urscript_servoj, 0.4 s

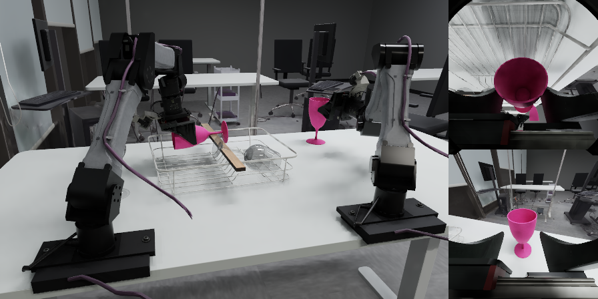R joints -28 123 52 84 -43 9, 496 -437 148, 95 26 17, 27 -96 -1, 86. L joints -21 135 123 -76 7 -115, 429 85 89, 0 -12 -99, 100 5 -1, 76. Camera -539 190 401, 92 -21 -34, -22 -98 0
servoj([-0.4852, 2.1448, 0.9062, 1.4630, -0.7452, 0.1611]) # right
rq_move(1) # right
servoj([-0.3741, 2.3492, 2.1461, -1.3266, 0.1140, -2.0045]) # left
rq_move(31) # left

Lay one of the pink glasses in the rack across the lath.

servoj([-0.3620, 2.3460, 2.0959, -1.2841, 0.1120, -1.9880]) # left
rq_move(43) # left
